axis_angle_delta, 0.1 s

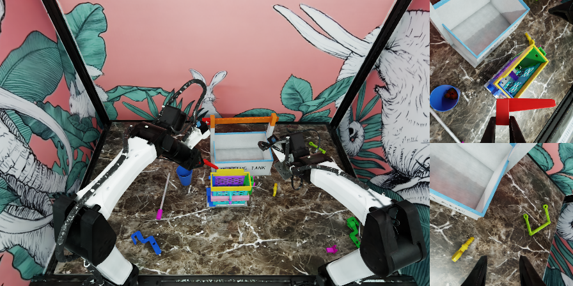R 384 -228 160, 62 -12 -78, 40 -80 44, 35. L 321 90 245, 22 -53 -82, -67 -69 27, 13. Camera -136 48 887, 64 -1 -76, 0 -100 1

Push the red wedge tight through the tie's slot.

right position: 0.0 0.0 0.0; gripper: 3.6
left position: -3.2 1.1 -0.6; rotation: 0.24 0.61 0.76 10.6; gripper: 0.0
